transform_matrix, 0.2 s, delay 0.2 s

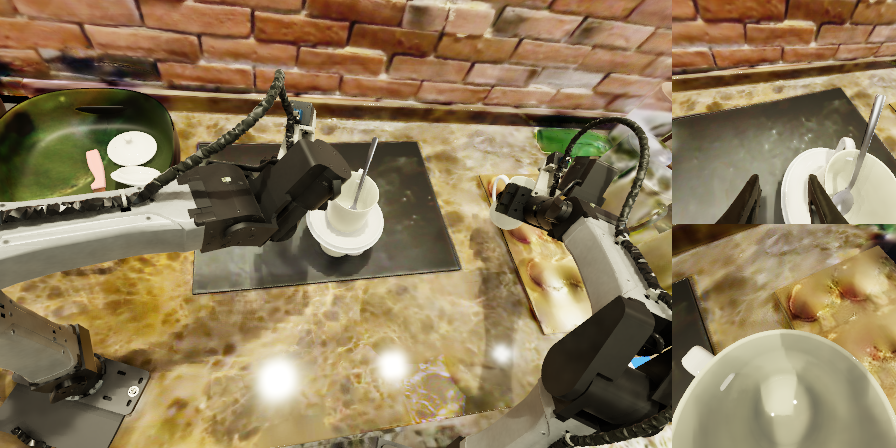R 540 -384 155, 69 -3 -73, -5 -100 -1, 81. L 371 60 267, 89 1 -46, 8 -99 13, 36. Camera 2 -4 710, 53 -2 -85, 25 -95 18
right matrix: 0.726 -0.053 0.686 0.540 -0.046 -0.999 -0.027 -0.384 0.686 -0.012 -0.727 0.155; gripper: 0.081
left matrix: 0.454 0.079 0.888 0.371 0.155 -0.988 0.008 0.060 0.877 0.134 -0.461 0.267; gripper: 0.036

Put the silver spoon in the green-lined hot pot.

right matrix: 0.666 -0.118 0.737 0.581 -0.083 -0.993 -0.084 -0.418 0.742 -0.006 -0.671 0.162; gripper: 0.039
left matrix: 0.367 0.083 0.926 0.375 0.094 -0.994 0.052 0.027 0.925 0.069 -0.373 0.266
